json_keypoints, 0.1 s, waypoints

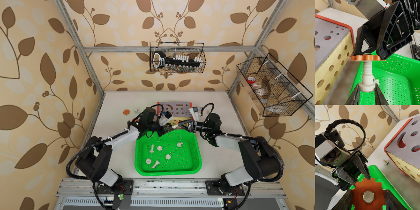R 301 -67 190, 19 98 -5, 63 -16 -76, 49. L 285 -15 170, 16 -88 -45, -95 -26 18, 23. Camera -112 57 875, 63 2 -77, 1 -100 -1
{"right": {"points": [277.4, -184.8, 196.1, 279.0, -61.6, 216.2, 322.5, -73.0, 163.7]}, "left": {"points": [266.4, 90.8, 223.3, 264.5, -20.6, 173.8, 305.7, -9.3, 165.9]}}

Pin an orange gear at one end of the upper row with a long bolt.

{"right": {"points": [273.8, -175.0, 190.2, 290.2, -55.5, 194.5, 306.7, -59.9, 174.7]}, "left": {"points": [266.5, 92.8, 223.5, 275.5, -15.3, 171.2, 295.0, -10.0, 167.4]}}
